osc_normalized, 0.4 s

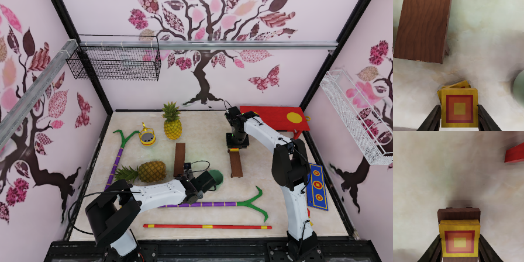R 446 -132 64, 16 0 -99, -1 -100 0, 42. L 241 91 38, 49 6 -87, 11 -99 0, 44. Camera -118 65 880, 63 -1 -77, -1 -100 0

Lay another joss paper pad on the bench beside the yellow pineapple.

[0.000, 0.000, 0.000, 0.000, 0.000, 0.000, 0.21, 0.000, -0.006, 0.012, -0.004, 0.001, 0.000, 0.21]
